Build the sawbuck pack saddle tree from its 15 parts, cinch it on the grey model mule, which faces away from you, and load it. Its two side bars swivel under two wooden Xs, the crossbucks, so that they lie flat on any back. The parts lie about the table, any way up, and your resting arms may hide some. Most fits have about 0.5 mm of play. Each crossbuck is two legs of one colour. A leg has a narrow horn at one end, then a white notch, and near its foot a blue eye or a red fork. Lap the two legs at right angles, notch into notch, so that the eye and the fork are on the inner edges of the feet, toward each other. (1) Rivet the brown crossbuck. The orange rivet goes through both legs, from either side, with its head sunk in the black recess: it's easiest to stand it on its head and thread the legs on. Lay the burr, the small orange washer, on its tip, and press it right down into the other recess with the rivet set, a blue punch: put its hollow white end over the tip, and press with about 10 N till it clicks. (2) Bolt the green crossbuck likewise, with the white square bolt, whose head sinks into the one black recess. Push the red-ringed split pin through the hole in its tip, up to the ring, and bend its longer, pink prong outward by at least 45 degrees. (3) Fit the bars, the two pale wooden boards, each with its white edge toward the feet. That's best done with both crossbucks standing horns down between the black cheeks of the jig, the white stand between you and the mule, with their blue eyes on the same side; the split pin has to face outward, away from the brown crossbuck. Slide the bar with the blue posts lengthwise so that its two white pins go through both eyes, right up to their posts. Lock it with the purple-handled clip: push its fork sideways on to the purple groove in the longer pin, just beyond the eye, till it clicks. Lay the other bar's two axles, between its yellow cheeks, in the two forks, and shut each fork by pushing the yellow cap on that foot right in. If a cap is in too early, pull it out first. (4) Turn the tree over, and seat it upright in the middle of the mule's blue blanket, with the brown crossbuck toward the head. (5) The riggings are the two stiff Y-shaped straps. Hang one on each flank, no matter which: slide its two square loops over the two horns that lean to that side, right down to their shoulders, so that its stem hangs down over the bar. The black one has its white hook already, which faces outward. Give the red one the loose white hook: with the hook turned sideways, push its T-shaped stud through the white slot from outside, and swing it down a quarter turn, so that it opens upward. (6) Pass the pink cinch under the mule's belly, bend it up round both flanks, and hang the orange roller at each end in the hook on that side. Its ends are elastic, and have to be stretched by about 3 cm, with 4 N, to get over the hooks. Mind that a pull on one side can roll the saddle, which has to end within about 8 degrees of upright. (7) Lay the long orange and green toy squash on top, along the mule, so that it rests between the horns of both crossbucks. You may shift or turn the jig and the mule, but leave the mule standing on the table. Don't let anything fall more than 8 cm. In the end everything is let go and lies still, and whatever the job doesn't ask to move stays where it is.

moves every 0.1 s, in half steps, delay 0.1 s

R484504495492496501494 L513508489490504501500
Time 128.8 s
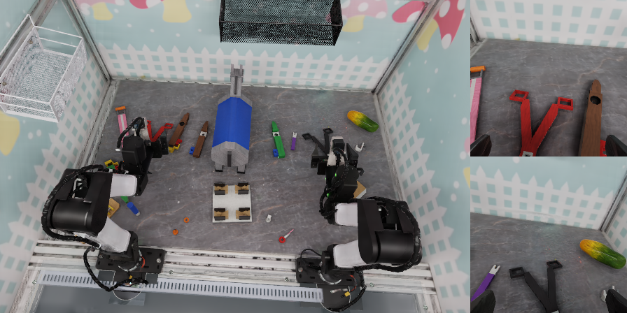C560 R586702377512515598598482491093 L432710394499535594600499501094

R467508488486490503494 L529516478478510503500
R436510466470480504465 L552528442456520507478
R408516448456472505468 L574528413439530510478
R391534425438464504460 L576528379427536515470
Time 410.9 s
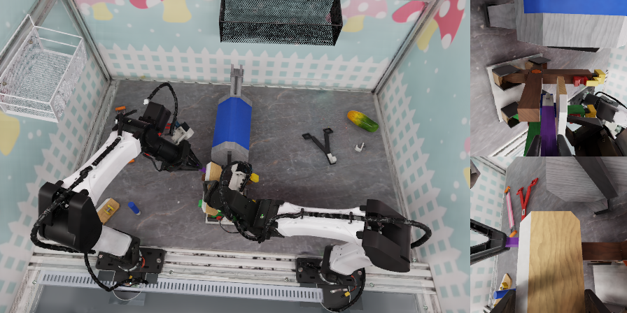C560 R489697337451555568572569496056 L479692351571571493570429494012

L508510501
L508510499
L508510501
L508510501
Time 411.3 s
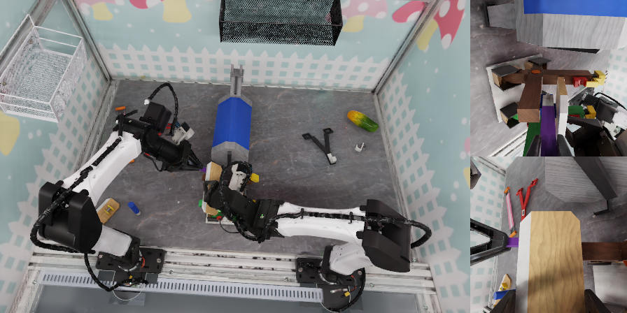C560 R489697337452555568572569496056 L480692351571571493570429495012

L508510499
L508510499
L506510500
R496500496 L504510500
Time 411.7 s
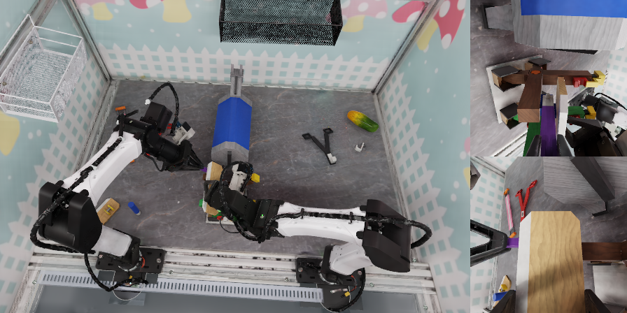C560 R489697338453555569573569496056 L480692351571570494570429494012

R494500496 L502510498
R494500496 L502510498
R494500496 L502510498500502502514
R494500496 L502510500498502502514
R494500496 L494504500498502502512
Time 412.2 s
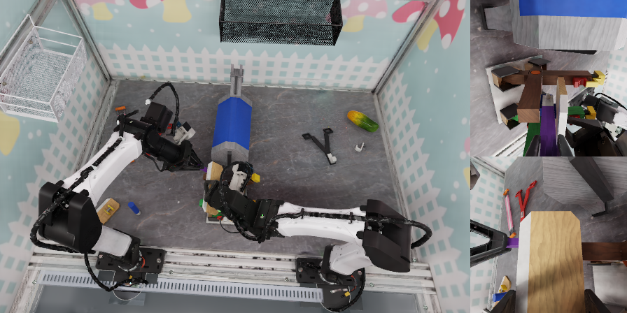C560 R490697338453555569573569496056 L481692351571570493570429493018

R494500496 L480492505
R494500496 L448478505504500506507
R494502496 L418466506511498507507
R496500498 L377466494523500514527
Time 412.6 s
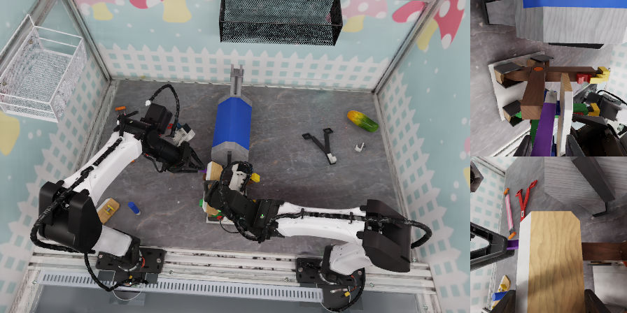C560 R489697338452555569573568496056 L478692350570571493571430493029

R496502498 L352472474533502520524
R496500498 L336486447540508531536
L331506425541514539524
L332534417536522552513
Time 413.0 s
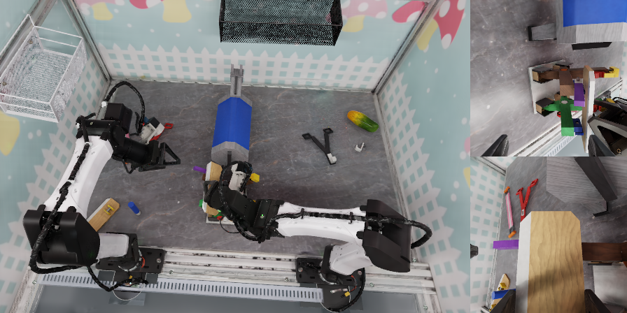C560 R489697337452555569573568497056 L456687350565576511576437484071

L334550417532528560500
L340562413525536568500
L343568406519540573500
L349572408507546574500
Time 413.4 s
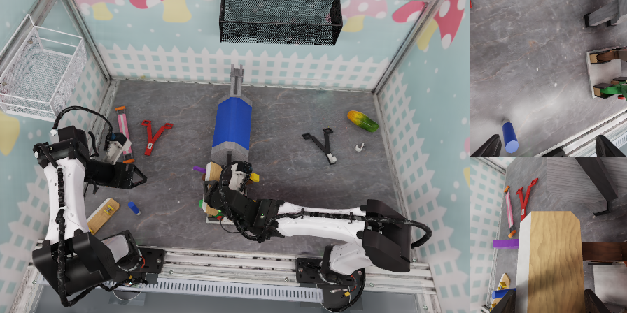C560 R489697337452555568573568497056 L430693340543587524589464472077

L352574412497550570500
L355582434486552561500
L352588452482550553500
L378590468481544541500
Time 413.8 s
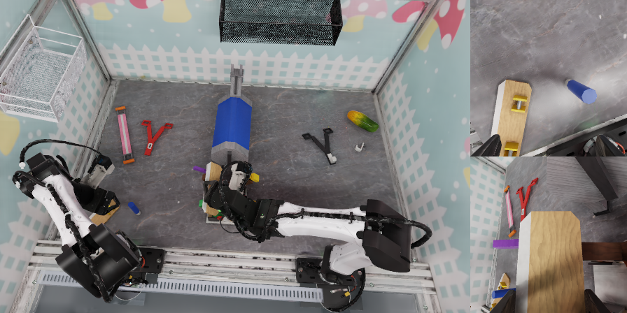C560 R489697337452555568573568497056 L409705329518596521590492457077

L398590477482536533500
L435570482490524525500
L455546489495514518500
L471524490497506512500
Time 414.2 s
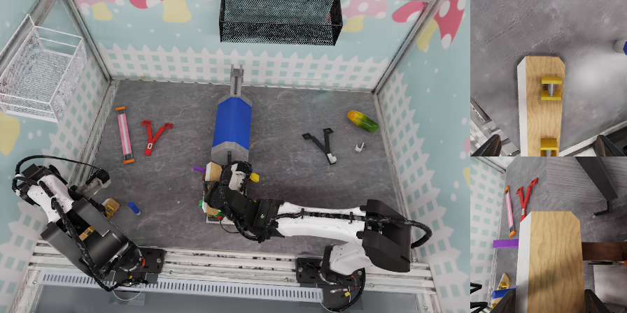C560 R489697337451555568573568497056 L397719326509599512582499443077

L481512489494502506500
L487504487494500504500
L491502483492500503500
L495502482492498501500
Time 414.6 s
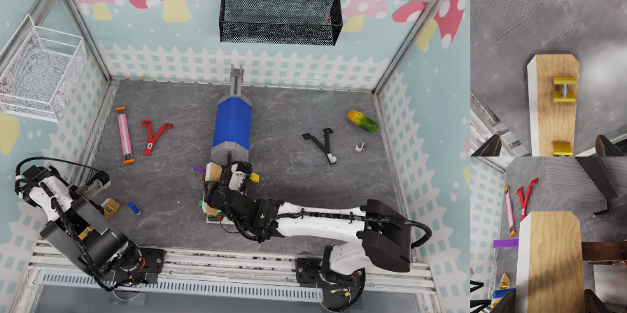C560 R489697337451555568573568497056 L394721327506599514581504441077

L497504480490498499500
L499502484492498499500
L501502488494498498500
L503498492
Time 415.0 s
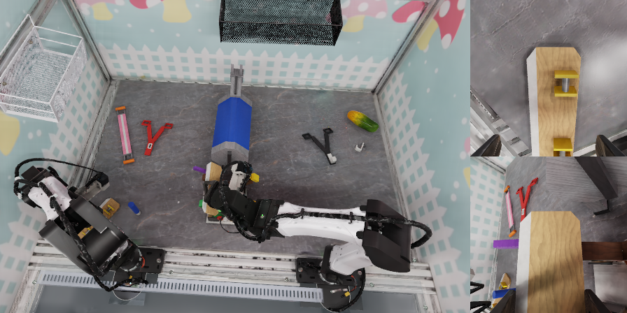C560 R489697337451555568573568497056 L394721326505599511581502441077

L502498496
hold
hold
hold
